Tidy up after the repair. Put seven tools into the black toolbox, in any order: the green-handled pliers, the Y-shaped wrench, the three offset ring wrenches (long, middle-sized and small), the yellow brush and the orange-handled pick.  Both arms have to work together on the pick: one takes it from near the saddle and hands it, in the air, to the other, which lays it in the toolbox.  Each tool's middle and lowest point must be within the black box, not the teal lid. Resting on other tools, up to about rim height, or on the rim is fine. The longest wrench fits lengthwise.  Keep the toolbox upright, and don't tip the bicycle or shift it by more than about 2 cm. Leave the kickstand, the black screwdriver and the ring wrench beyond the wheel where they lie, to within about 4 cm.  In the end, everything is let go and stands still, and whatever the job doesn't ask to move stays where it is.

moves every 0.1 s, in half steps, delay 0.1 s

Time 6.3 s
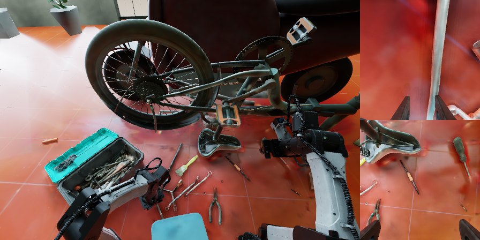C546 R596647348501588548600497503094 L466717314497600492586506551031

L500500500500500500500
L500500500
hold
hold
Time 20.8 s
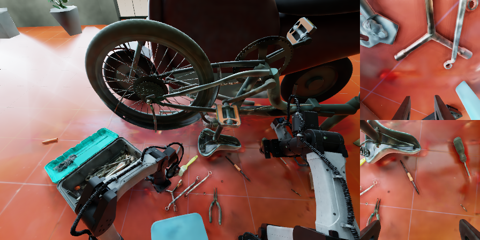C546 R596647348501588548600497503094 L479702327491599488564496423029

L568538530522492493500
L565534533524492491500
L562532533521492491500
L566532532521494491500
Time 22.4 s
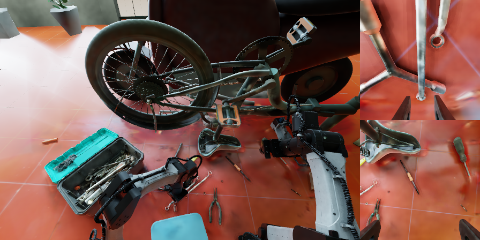C546 R596647348501588548600497503094 L492712322488599488565499424029

L539502546523498487500
L539502546523498487500
L537502543521498488500
L529502536518500491500
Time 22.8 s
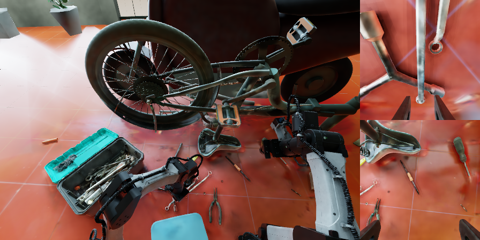C546 R596647348501588548600497503094 L495712324492599492566499425029

L520502528515500493500
L513502520511500494500
L507500512507500497500
L504500505
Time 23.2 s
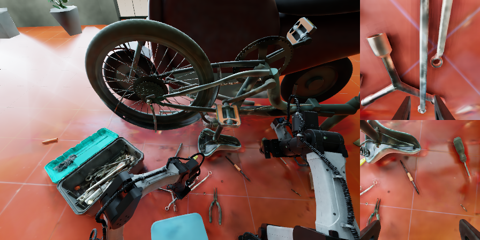C546 R596647348501588548600497503094 L498712327494600497566502425029

hold
L498500497
L496500495
L496500495
L496500495
L496500495
L496500495
L496500495
L496500495
L495500497
L495500497
hold
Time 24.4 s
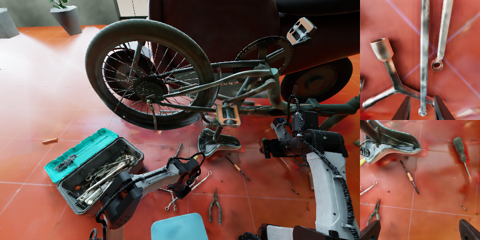C546 R596647348501588548600497503094 L498712327494600498566502425029

hold
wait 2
L498502497
L496508495499502498500
L496510495
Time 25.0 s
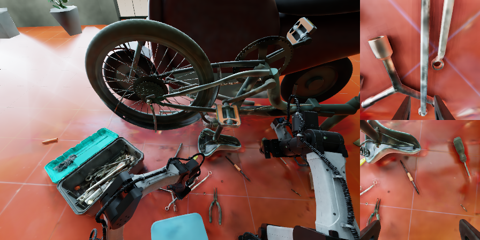C546 R596647348501588548600497503094 L497713326493600497566502425029

L500510497500504497494
L503508500503504495494
L506506501503506495500
L508508504503506495500
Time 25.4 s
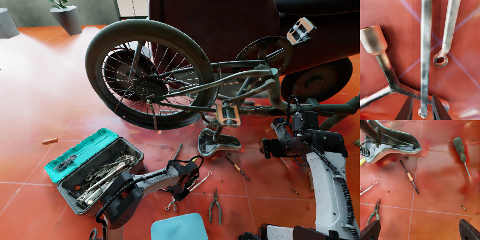C546 R596647348501588548600497503094 L494716325491599495566502425024

L512506508505506493500
L513508507505504493500
L511512507503504495500
L511514507503504495500
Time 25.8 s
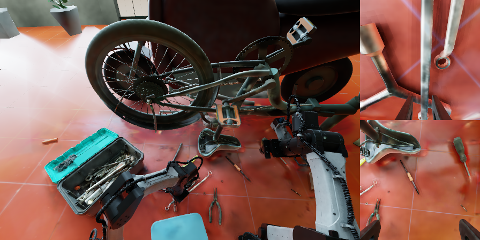C546 R596647348501588548600497503094 L495717325492600496566502425024

L511514507503504495500
L509518505502504496500
L509520505502504496500
L509522505
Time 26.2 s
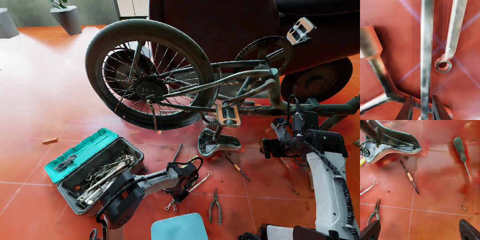C546 R596647348501588548600497503094 L495719325494600498566502425024

L508526504
L507530502
L504530502
L504534502
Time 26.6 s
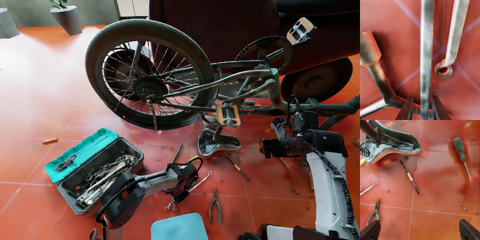C546 R596647348501588548600497503094 L496720326495600499566502425024

L503536500
L503536500
L502536499
L502540499497504502500
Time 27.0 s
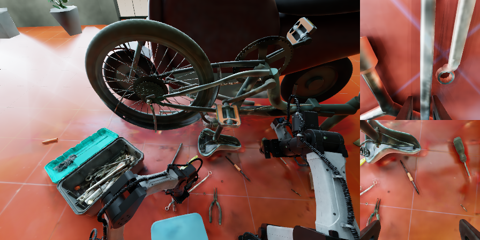C546 R596647348501588548600497503094 L496722326495600499566502425024

L500500500500500500500
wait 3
L501502502500500500477
L501502502500500500477
L501502502500500500492
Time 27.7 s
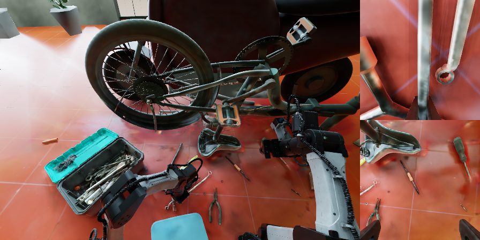C546 R596647348501588548600497503094 L496722326495600499566502425008

L503502500500500500493
L501502502500500500493
L501502502500500500493
L495484504
L488466504
L469446509
L452428513500498500493
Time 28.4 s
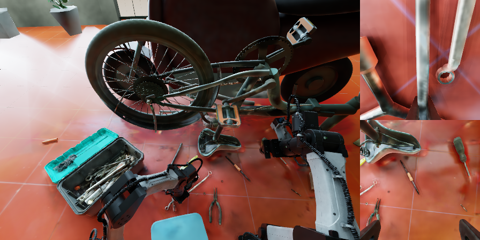C546 R596647348501588548600497503094 L494720326495600498566502425008

L437416520
L431418519
L429428513500502500493
L428436509498502501493
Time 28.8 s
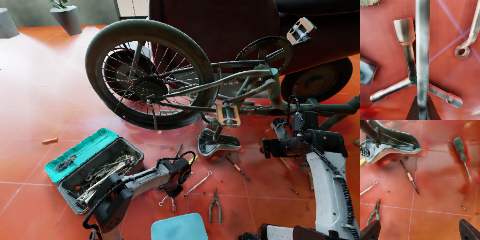C546 R596647348501588548600497503094 L485710330497600500569502427008

L424442507
L421444507
L437454502496504501493
L453464496496506501493
